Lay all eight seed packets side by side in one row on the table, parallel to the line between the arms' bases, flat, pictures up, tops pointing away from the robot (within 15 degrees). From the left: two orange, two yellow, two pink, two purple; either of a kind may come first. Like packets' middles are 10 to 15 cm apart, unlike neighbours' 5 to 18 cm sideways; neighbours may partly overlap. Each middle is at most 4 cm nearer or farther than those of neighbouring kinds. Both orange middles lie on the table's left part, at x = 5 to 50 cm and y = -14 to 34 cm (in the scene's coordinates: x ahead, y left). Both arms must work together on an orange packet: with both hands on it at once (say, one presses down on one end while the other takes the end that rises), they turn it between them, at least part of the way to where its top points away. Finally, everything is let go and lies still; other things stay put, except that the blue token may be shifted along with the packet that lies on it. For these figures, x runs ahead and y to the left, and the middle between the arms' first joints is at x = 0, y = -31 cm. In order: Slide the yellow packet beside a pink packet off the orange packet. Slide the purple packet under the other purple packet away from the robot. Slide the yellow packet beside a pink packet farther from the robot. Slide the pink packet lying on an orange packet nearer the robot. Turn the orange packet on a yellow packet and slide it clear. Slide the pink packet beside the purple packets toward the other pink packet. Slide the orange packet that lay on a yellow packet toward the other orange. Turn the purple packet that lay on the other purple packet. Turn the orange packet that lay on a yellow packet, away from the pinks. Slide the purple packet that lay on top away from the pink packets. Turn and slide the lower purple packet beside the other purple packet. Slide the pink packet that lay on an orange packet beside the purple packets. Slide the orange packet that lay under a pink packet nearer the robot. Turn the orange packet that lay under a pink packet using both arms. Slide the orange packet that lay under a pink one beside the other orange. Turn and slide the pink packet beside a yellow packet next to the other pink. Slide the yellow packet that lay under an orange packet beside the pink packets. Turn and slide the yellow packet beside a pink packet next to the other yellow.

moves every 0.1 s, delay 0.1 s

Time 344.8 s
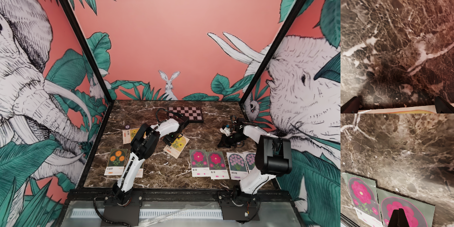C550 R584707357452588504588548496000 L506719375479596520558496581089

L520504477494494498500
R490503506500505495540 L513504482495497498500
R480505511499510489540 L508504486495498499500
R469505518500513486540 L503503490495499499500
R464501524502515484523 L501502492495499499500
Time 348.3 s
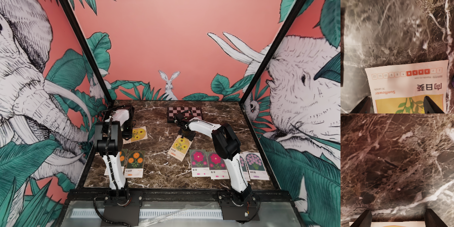C550 R536718381514596524583501445062 L428712377476597497484499599063

L478505505500497499500
L482506505500498499500
L485503506500499499500
L489500507501500499500
L493500506501500499500
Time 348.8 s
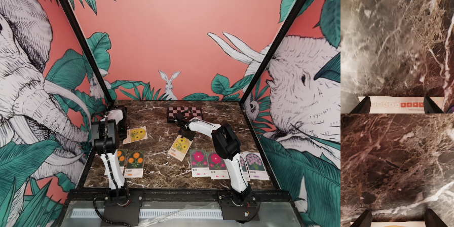C550 R536717382514596524583502445062 L419715377476597494477500597063

L496502505
L497504504501500499500
L497505504
L497506503501499500500
L498505501
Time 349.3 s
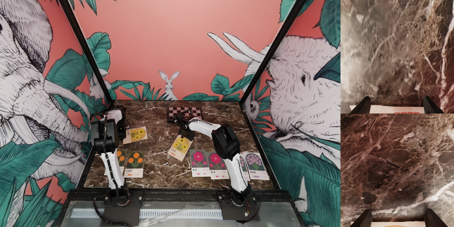C550 R536717382514596524583502445062 L417717379476597495475499597063

L499504500
L499502498
L499501497
L499501497
L500501496
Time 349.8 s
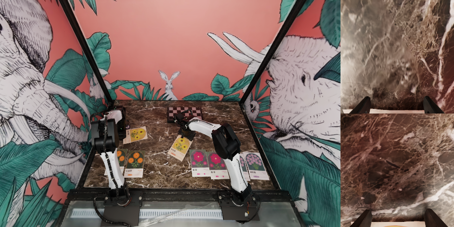C550 R536717382514596524583502445062 L417718380476597496475498597063

L500501497
L500501497
L500500498
L500500498
L501500498
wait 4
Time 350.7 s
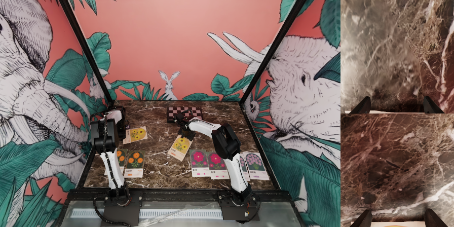C550 R536717382514596524583502445062 L417718379476597495475499597063

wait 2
R500500502500498500500 L501505500500499499500
R499500504500497500500 L501509499
R499505504500497500500 L505509500
R499510503 L508505503
R498511497 L512502506
R497510492 L516502507
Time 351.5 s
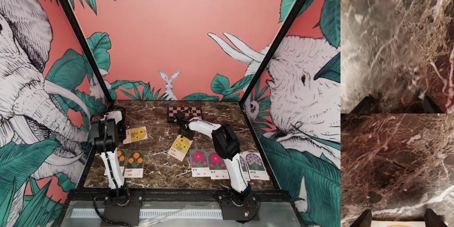C550 R535717383513596526584503446062 L417719378476597493474500597063

R495508486498497499500 L522502509
R495508482498496498500 L525502510
R490507478498491498500 L529502511
R486505475498487499500 L532502511
R481505469497483499500 L534502511501498498500
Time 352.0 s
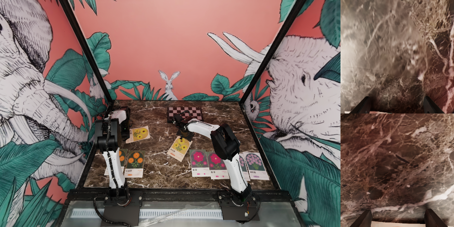C550 R533718380513595528587502451062 L424720380474596494475499597063

R478505465497480500500 L534502510501498498500
R476504461497477500500 L529502509501497497500
R476504458496476501500 L524502507501497497500
R477504456496476501500 L516502505501497497500
R479504455496477502500 L512502504501497497500
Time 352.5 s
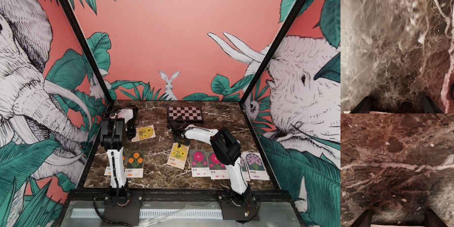C550 R525718370508595530596500472062 L432720383474596494475499597063

R485504456497481502500 L507500503501498497500
R490504459497486502500 L503499502501499497500
R494504466497491502500 L504486502501499497500
R497504472497495501500 L504472502501499497500
R500504480497498501500 L514469515504507495527
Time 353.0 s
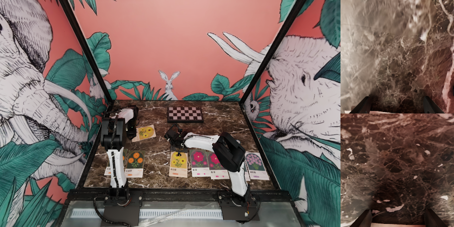C550 R520718357501595531600501491062 L433719382474596493474500596063

R502504484497499501500 L521469528507514493527
R503503490496500501500 L527476536509520492515
R503501494496500500500 L532482540510524492500
R503488494496500500500 L535492541509526492500
R503474493496500500500 L535500543510526492500
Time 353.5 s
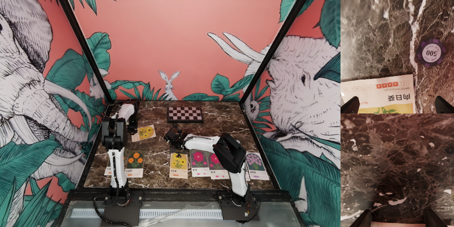C550 R519718355500596530600502493062 L440711393481598505492494600089

R516470492500499500527 L526501533506534495500
R530468492505499501527 L517498523503541499500
R538471491507499500515 L511494516501542501500
R544475495509500500500 L508493514500545503500
R544479500510500499500 L508493513499547503500
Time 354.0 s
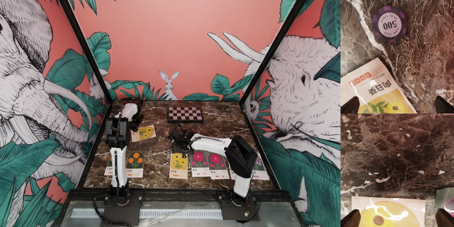C550 R528709351499595531600503494089 L444713398486598510534496594089

R544482499510500499500 L508493513499547503500
R543480500511499499500 L508493513499548503500
R542478500512499499500 L507493512499549503500
R541479501512499499500 L507493512499547503500
R542479501512499499500 L512499519503539502500
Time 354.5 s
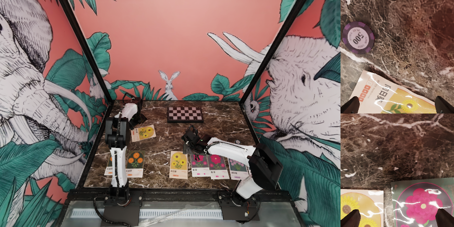C550 R544702349499592540600503494089 L444713398487599510578504562089

R543481500512499499500 L517505527507532499500
R542482499511498498500 L520509532510525498500
R542482498511498498500 L520511528510520497500
R543482498511498498500 L516510523510515497500
R542484497511498497500 L513508518509512497500
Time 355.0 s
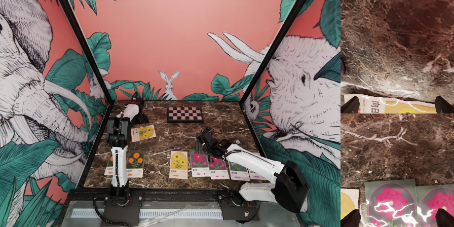C550 R559695348498587550600505495089 L447716402489598515592504539089

R542484497510498497500 L511504516508508497500
R542485496510497497500 L510498516507506497500
R541487494508497497500 L509496515507504497500
R539489492507496497500 L508496513506503497500
R537489491507495497500 L508496512506502497500
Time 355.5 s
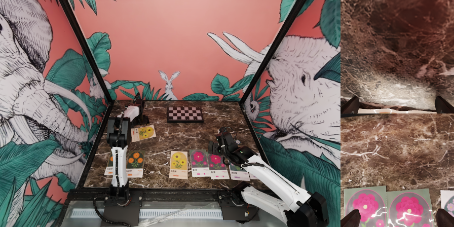C550 R576687348500579562600505493089 L448719404491598518594502533089

R535491491506495497500 L508496511505502497500
R532492491506494498500 L507496509504502498500
R525494492505493498500 L505497506503502499500
R519497493504492498500 L504497504
R512498495503492499500 L502498503
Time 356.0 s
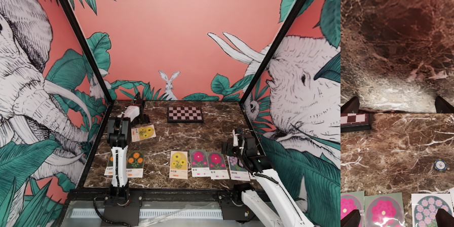C550 R592680345503572569599504491089 L449719406494597522595499531089

R509498496503492499500 L500498501
R505500497502493500500 L499498500
R503499498503493500500
R501499499503494500500 L499498500
R502498499503495500500 L499498500
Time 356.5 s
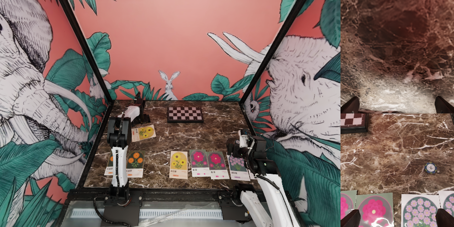C550 R598679344502570571600503494089 L450719406494597523595499531089

R503497499504496500500
R504496499504497500500
R503497500504497500500
R500498500503496500500
R498498501503496500500
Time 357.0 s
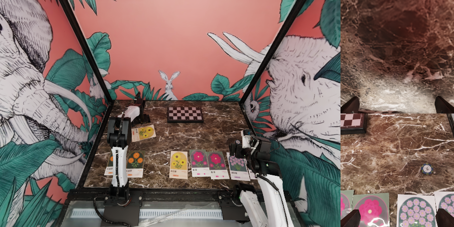C550 R601678343502569572600503495089 L450719406494597523595499531089

R497498501503497500500
R497498501503497501500
R497498501503498501500
R498498501503498500500
R498499501
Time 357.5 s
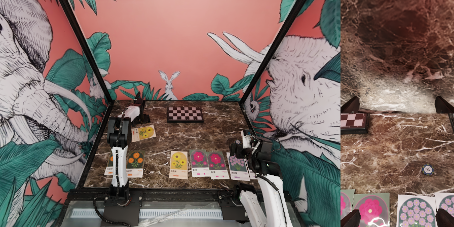C550 R601678343500569573600503497089 L450719406494597523595499531089

hold
R499501502
R500500502
R500499502
hold
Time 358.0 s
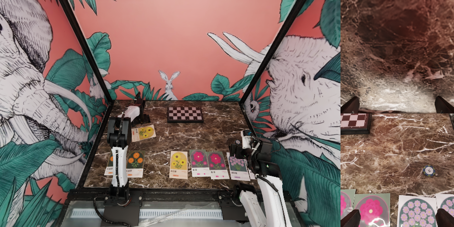C550 R600678343499568574600503498089 L450719406494597522595499531089

hold
hold
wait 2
L502499502500503500500
L505499502500506500500
L505503502500505500500
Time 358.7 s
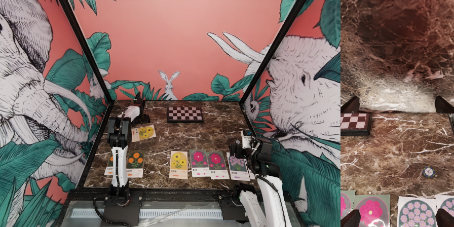C550 R600678344499567574600503498089 L450718406494597522595499530089

L504509502500504500500
L505509497500501499500
L507508492
L506508486500494498500
L506504483500488498500
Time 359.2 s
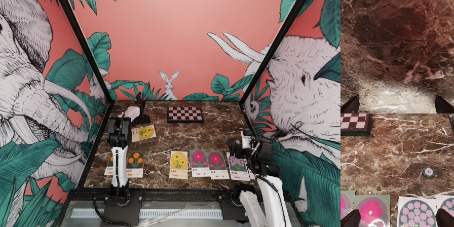C550 R600678344499567574600503498089 L450720405494597523596499528089

L505503480500481498500
L504503481500476498500
L504503480500473498500
L503503480500472499500
L504503479500471499500
